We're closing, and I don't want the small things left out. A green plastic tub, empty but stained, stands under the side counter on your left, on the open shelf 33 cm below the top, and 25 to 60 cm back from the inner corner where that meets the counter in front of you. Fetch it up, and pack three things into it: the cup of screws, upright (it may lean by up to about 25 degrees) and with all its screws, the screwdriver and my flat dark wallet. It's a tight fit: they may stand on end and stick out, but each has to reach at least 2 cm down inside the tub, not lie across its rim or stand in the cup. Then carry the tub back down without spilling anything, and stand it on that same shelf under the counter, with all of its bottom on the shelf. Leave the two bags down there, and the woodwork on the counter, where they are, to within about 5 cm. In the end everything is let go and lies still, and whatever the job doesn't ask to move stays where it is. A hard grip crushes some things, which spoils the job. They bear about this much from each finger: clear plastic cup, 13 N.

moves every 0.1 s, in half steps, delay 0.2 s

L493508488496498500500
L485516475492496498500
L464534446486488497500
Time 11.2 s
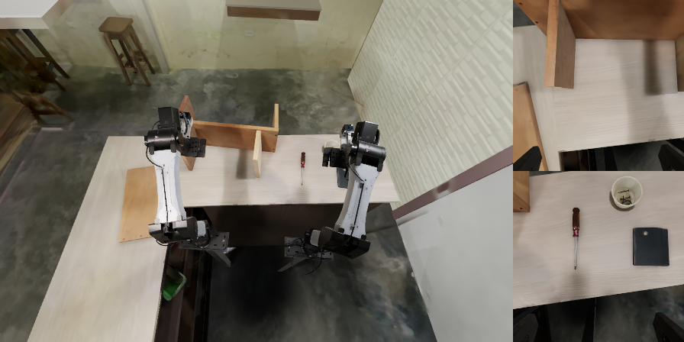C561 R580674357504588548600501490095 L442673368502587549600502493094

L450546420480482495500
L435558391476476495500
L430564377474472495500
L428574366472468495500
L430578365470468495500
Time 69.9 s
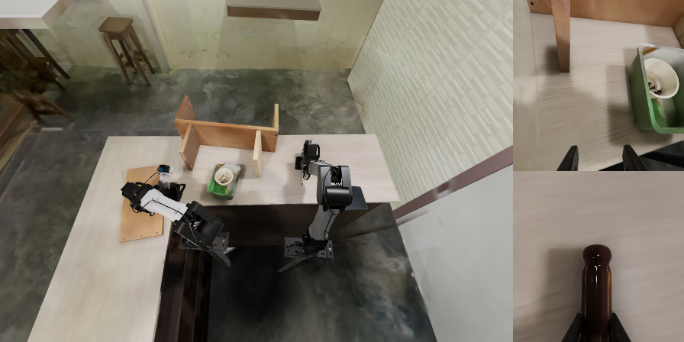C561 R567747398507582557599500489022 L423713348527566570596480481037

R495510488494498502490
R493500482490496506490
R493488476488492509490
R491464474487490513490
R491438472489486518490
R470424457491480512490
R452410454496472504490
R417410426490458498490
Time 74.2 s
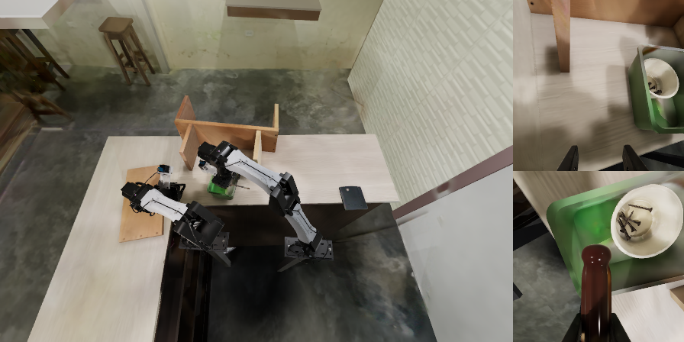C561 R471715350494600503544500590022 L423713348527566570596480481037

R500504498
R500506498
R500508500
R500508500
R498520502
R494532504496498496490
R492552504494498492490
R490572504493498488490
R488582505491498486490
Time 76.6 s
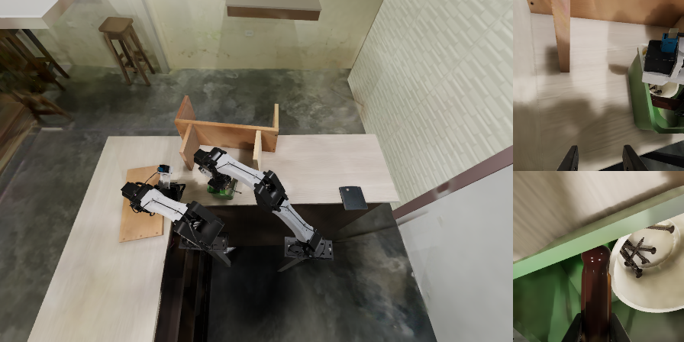C561 R465734354502600499555500583022 L423713348527566570596480481037

R496526490496504498490
R496524490
R498524490
R500522490496502496490
R502518492
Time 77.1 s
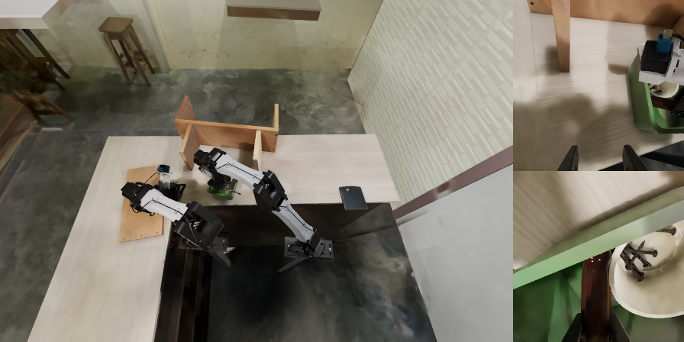C561 R465735354502600499557500582022 L423713348527566570596480481037

R502512496
R502504498
hold
hold
hold
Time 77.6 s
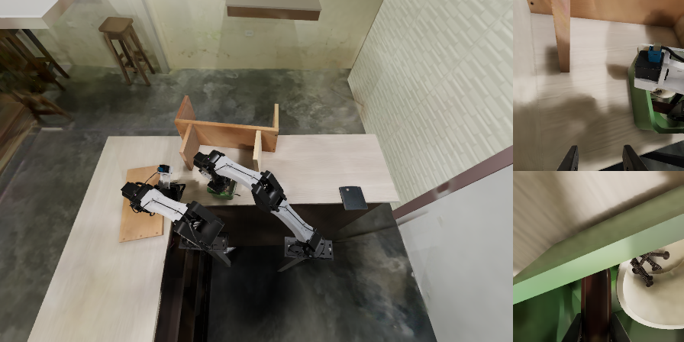C561 R465738353504600498558500582022 L423713348527566570596480481037

R500498500500500500505
R502496500
R502496500498500500514
R502494500500500500508
R500490500500500500506
R500486500
R500466500502500506500
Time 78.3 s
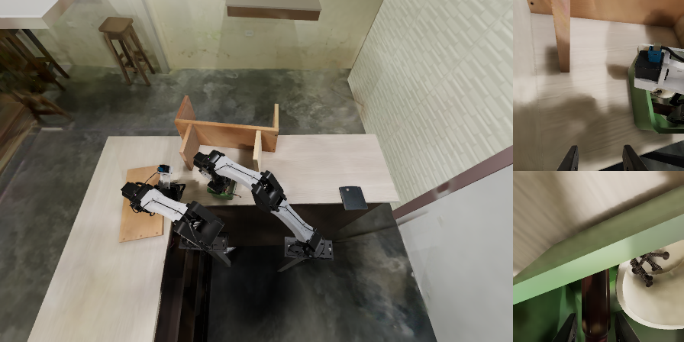C561 R465738353504600498558500582031 L423713348527566570596480481037

R498446502506500510500
R496420502509502518500
R494392504513502527500
R509370514512512535500
R525364525510522543500
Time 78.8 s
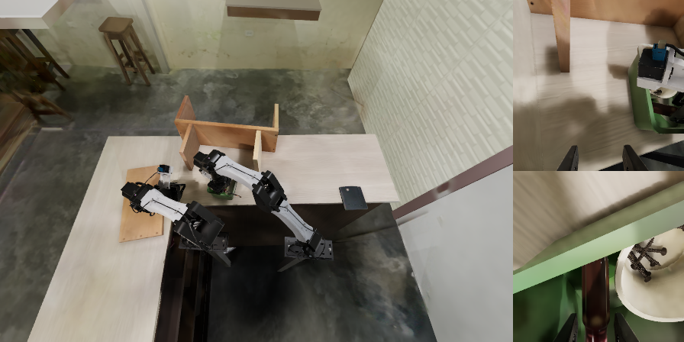C561 R466734352502600499558500582031 L423713348527566570596480481037

R569376529504532544500
R604390539500542544500
R631408534498544542500
R635420524498544542500
R638440511498540540500
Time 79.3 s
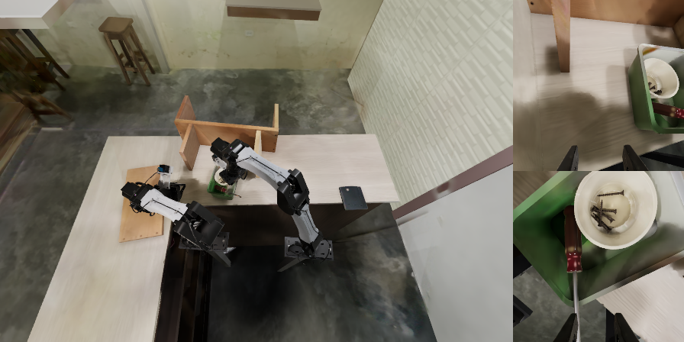C561 R484715356483599501573512568031 L423713348527566570596480481037

R638452505498538538500
R640466501500538538506
R640472499502538538506
R640482495506540540506
R637484492508540540500
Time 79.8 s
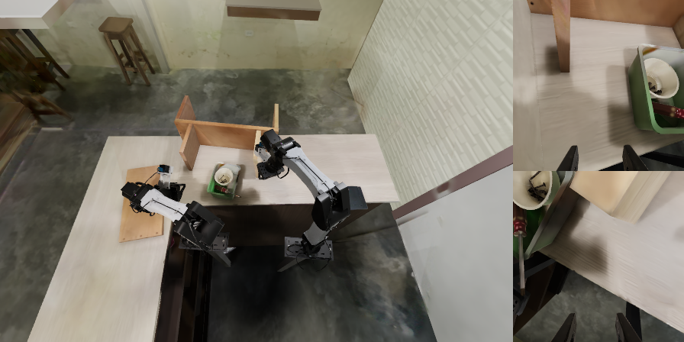C561 R518710356467594504588530538036 L423713348527566570596480481037

R635492488512542541505
R633496486516542541500
R633504480520546539506
R633506478524548537505
R633510474528552535506
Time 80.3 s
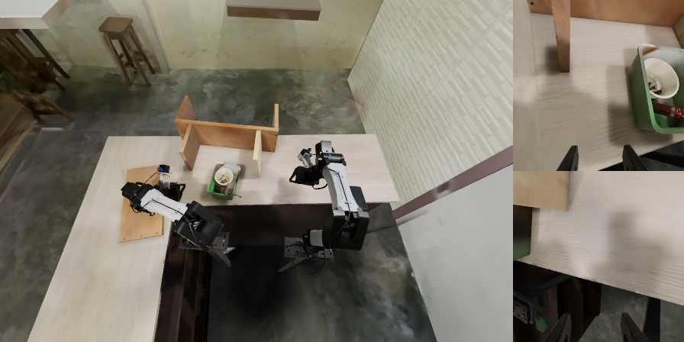C561 R548713353453587518588547503043 L423713348527566570596480481037

R633510472532554534500
R632514464535558530500
R632518462537560530500
R630524456539560528500
R630528454541562526500
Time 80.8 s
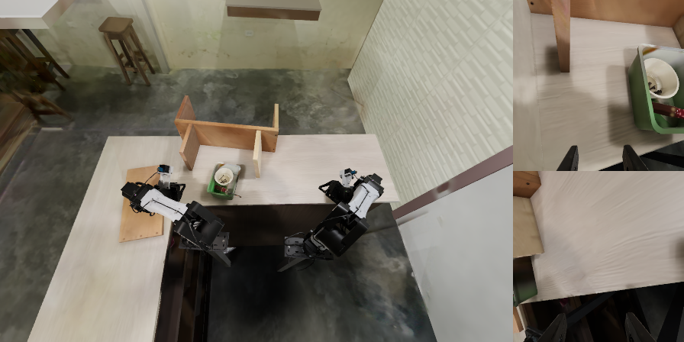C561 R584721343454572552565567465049 L423713348527566570596480481037

R629532450545562522500 L502504508498494498500
R629536448547564520500 L505506516496486498500
R623544448547564520500 L527514525494482498500
R621550450547564518500 L547520532494480500500
R610550461543556514500 L563524533498480500500
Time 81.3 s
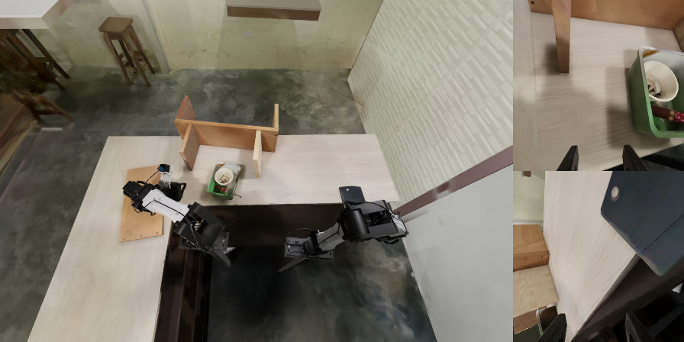C561 R607731330470553580529584455049 L425713349527566570596478483037

R608550469540552510500 L566522535502480502500
R584536496530538501500 L556522535506484502500
R561524519522526499500 L546520536508488502500
R528504535514512497500 L525524531504490502500
R502496540510504500500 L515526525502496502500
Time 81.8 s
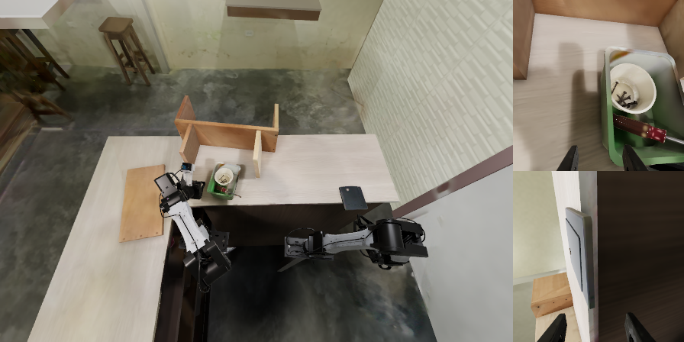C561 R624746323493533594501594467049 L444718353528566570596479481037

R495490528508502502500 L497514520502494504500
R505484514508504498500 L489504518504494506500
R516478505508504494500 L485498515506494506500
R514476503508504492500 L487498513506496506500
R512476503508504494500 L489500512506496506500
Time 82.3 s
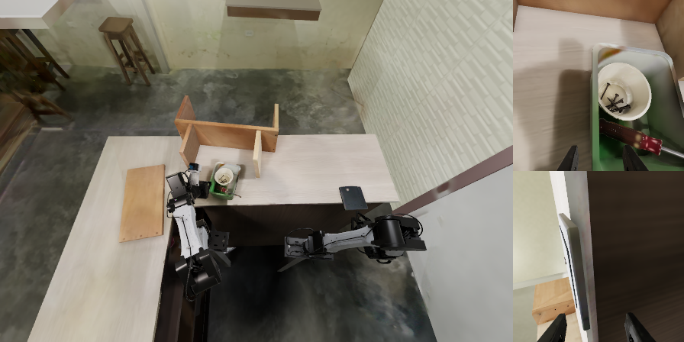C561 R623749328493532595498595468049 L449722355529567569596477482037

R512476503508504494500 L489500512504496506500
R510478502506502494500 L492500510
R508484502504502494500 L494498506
R504492500 L496498504
hold
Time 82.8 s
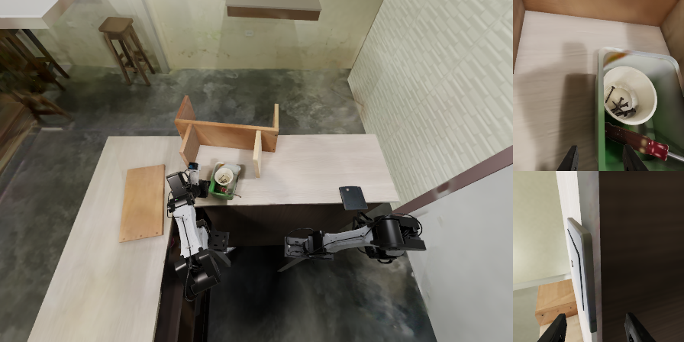C561 R624746328496529596499596471049 L447722357526566570596480483037

hold
hold
hold
R510506508500502498500 L499502516506498500500
R521510519500506496500 L498504534510494502500
R522510535500506496500 L504516546512496503500
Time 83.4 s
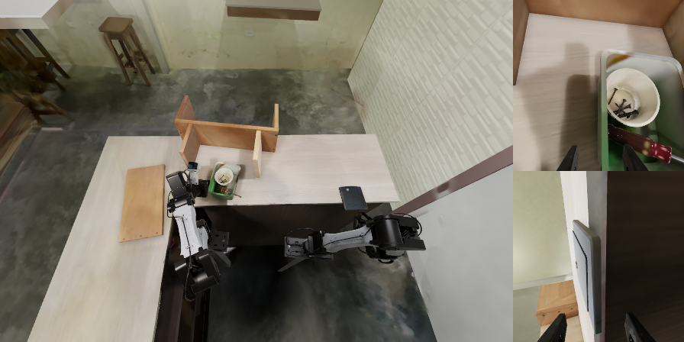C561 R625746328496528596500596472049 L447722357525566571597481483037

R524506545500504494500 L507520554512496503500
R520504549500502494500 L507524554510496502500
R518504547502502494500 L508524552508496502500
R504508538502500498500 L508524538504498500500
R494508532500498500500 L509524524500500500500
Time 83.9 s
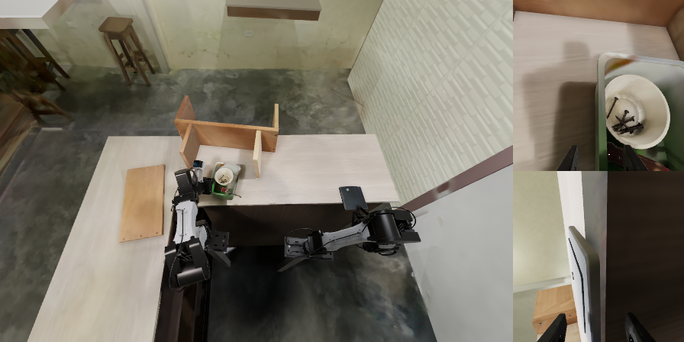C561 R625748335497529596499596471049 L451729363527566570596480482037

R499506520 L505512514
R502504510 L502502510
R506504504 L498496506
R506504502 L498496504
R504504502
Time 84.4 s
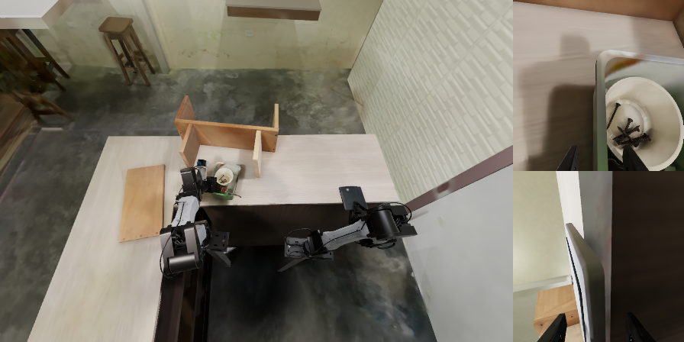C561 R623749340495528596498596472049 L452734367527567569596479482037

R502506502
R502506502
R500506500
R500506500
R500506500
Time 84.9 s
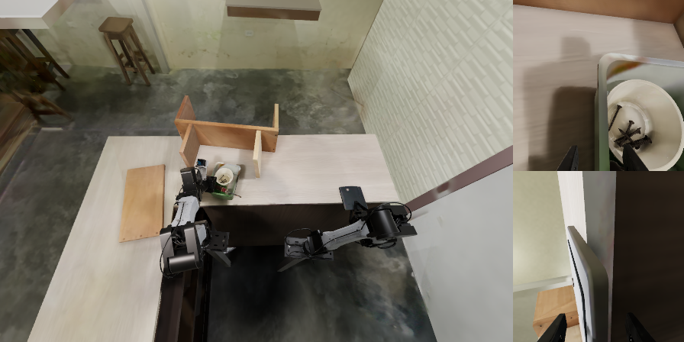C561 R624748340496528596499596472049 L452733367527566570596480482037

R500506500
R500506498
R500506498
R500504498
R498504498
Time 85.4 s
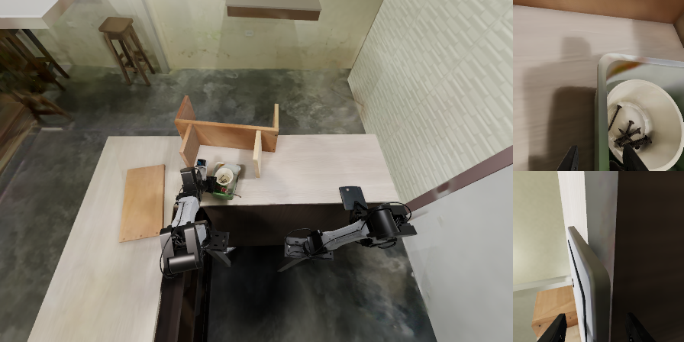C561 R624748340496528596500596472049 L452733367527566570596480482037

hold
hold
R498494500500500504500 L500500500500500500463
R496486500500502506500 L500500500500500500463
R498474502 L500502500500500500484
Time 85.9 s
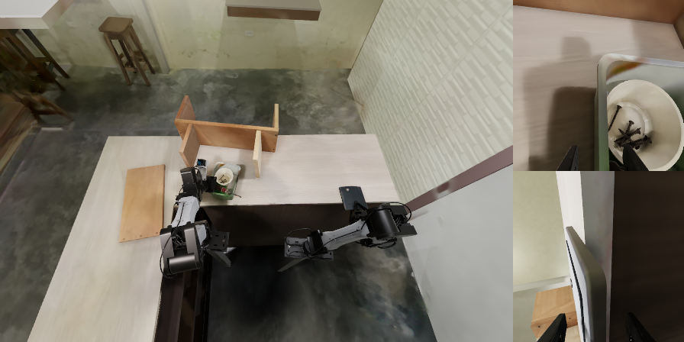C561 R624749340496529596499596471049 L452733367527566570596480482026

R500464504 L500502500500500500493
R504456506 L500502500500500500493
R504456508 L500502500500500500493
R502462506500500498500
R500466506
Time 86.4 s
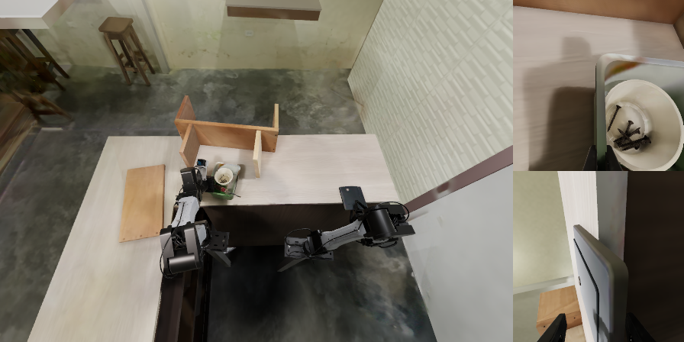C561 R624745341496529596497596471049 L452733367527566570596480482007

R502474504500500498460
R502480504502500496460
R502484504502500496469
R502486502502500496489
R502494500498502502492
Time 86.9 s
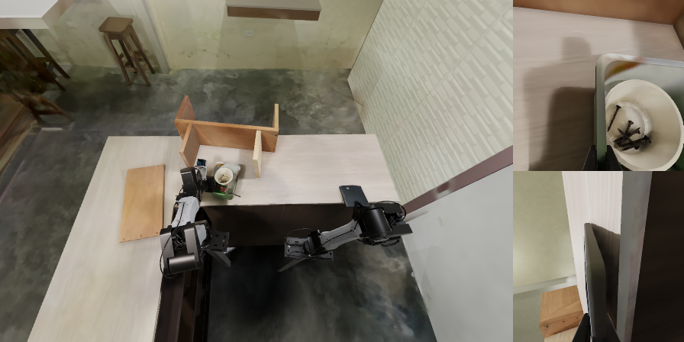C561 R624741341496527596499596473008 L452733367527566570596480482007

R502496500496502504492
R506484504496504506492
R512472509494508508492
R500458532492506508493
R489446556490504508493
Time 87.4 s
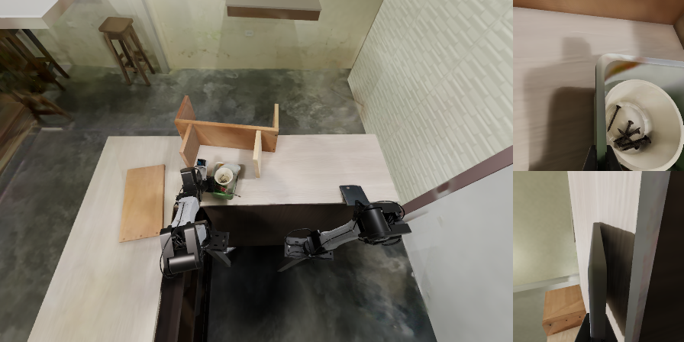C561 R624740342497529596497596471008 L452733367527566570596480482007

R445440569480490503493
R413436570470480499493
R385432559464472492493
R372432548458468490493
R374426536459466486493
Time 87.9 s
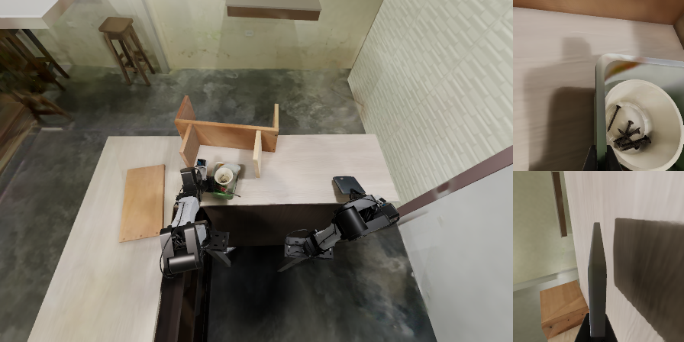C561 R613730354489541590500591458008 L452733367527566570596480482007

R377420528461468482493
R377418516463468480493
R373418508465470478493
R376414500467470478493
R376412494471472477493
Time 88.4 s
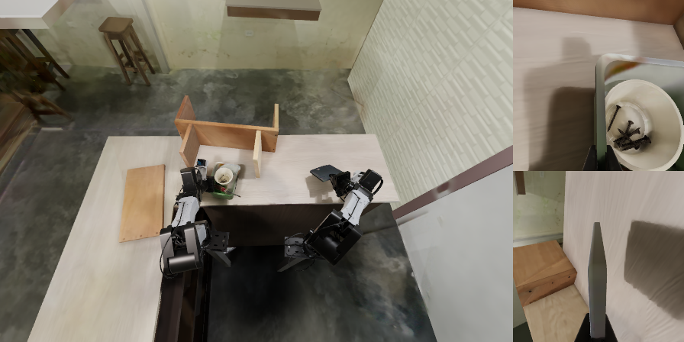C561 R582712363472565571528576442008 L452733367527566570596480482007

R378408488475474477493
R381406484477474477493
R381404482481474475493
R383406484483476475493
R379418486485476475493
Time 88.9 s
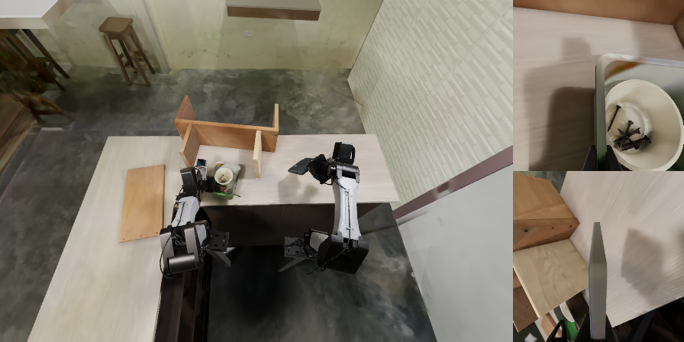C561 R556695363467578554553562443008 L452733367527566570596480482007

R376426488487478475493
R368436490493480476493
R362444493497480476493
R356470499499478476493
R352492507499476476493
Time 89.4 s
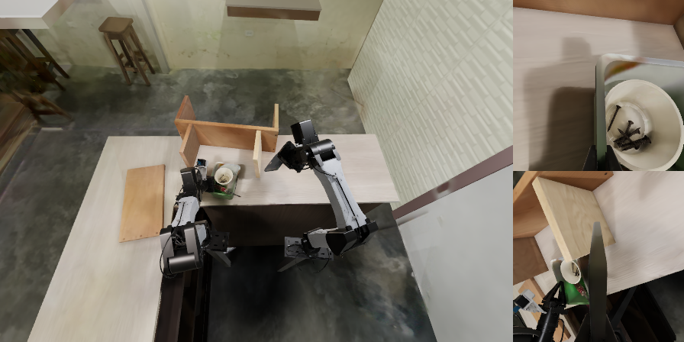C561 R521677359467586539577548458008 L452733367527566570596480482007

R359532513495476472493
R365560520493476470493
R389584517490478467493
R407592514488478467493
R436584509487482473493
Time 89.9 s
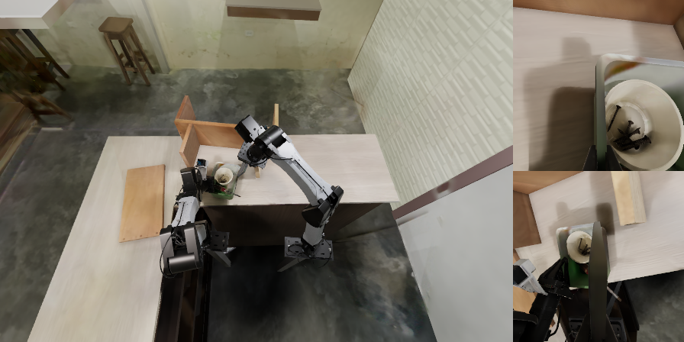C561 R492682359475593528591532473008 L452733367527566570596480482007

R454572506487484477493
R474552509491488486493
R483536513494492492493
R489520512498494496493
R492506510
